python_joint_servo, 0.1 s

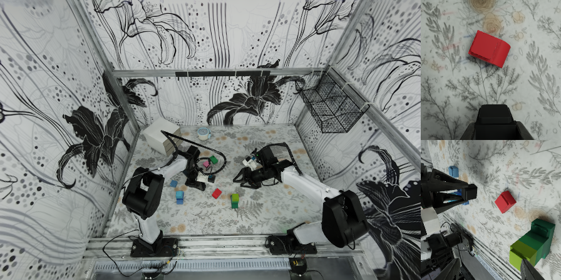R joints 22 82 52 -37 -43 36, 242 -84 142, 1 74 -67, -7 -67 -74, 59. L joints -26 104 69 -53 27 83, 266 101 66, -15 -40 -91, -95 33 1, 31. Camera -119 54 906, 64 0 -77, -2 -100 -1
right.servo_j([0.392, 1.436, 0.914, -0.649, -0.756, 0.623])
right.gripper.move(0.059)
left.servo_j([-0.454, 1.809, 1.199, -0.927, 0.470, 1.440])
left.gripper.move(0.031)

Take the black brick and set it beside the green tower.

right.servo_j([0.417, 1.492, 0.847, -0.352, -0.927, 0.697])
right.gripper.move(0.060)
left.servo_j([-0.503, 1.634, 1.075, -0.667, 0.702, 1.046])
left.gripper.move(0.000)
